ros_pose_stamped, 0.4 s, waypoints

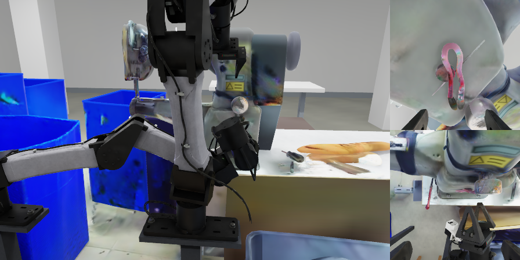R 276 -273 317, 48 -1 -88, 1 -100 2, 92. L 302 -328 143, 99 11 7, -12 63 77, 60. Camera -513 -294 391, 95 10 -29, 11 -99 0
right_pose: {position: {x: 0.2756, y: -0.2734, z: 0.3172}, orientation: {x: 0.969, y: 0.006, z: 0.246, w: 0.007}}
right_gripper: {position: 0.0920}
left_pose: {position: {x: 0.3022, y: -0.3276, z: 0.1428}, orientation: {x: 0.255, y: 0.632, z: 0.346, w: 0.645}}
left_gripper: {position: 0.0597}

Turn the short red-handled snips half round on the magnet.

right_pose: {position: {x: 0.2755, y: -0.2733, z: 0.3172}, orientation: {x: 0.969, y: 0.006, z: 0.246, w: 0.007}}
left_pose: {position: {x: 0.3402, y: -0.3261, z: 0.1489}, orientation: {x: 0.260, y: 0.610, z: 0.336, w: 0.669}}
left_gripper: {position: 0.0404}
